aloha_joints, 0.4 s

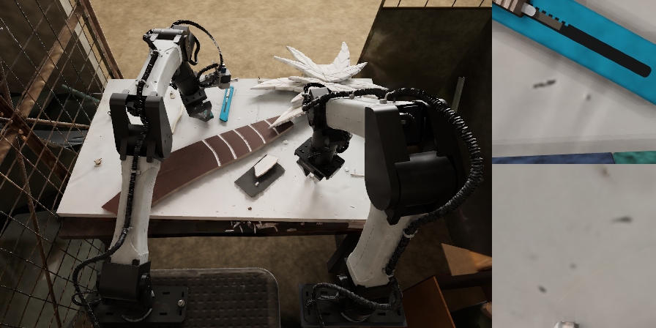R joints 9 103 63 -50 0 55, 300 -172 17, -1 1 -100, -72 -70 0, 27. L joints -6 155 151 -79 13 63, 532 129 24, 10 -23 -97, -94 -35 -1, 86. Camera -117 -8 705, 55 1 -84, 0 -100 -1
[-0.099, 2.704, 2.638, -1.375, 0.227, 1.103, 0.91, 0.155, 1.798, 1.093, -0.869, -0.006, 0.953, 0.29]

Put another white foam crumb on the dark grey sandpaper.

[-0.102, 2.737, 2.666, -1.385, 0.227, 1.096, 1.00, 0.157, 1.869, 1.134, -0.869, -0.002, 0.954, 0.24]
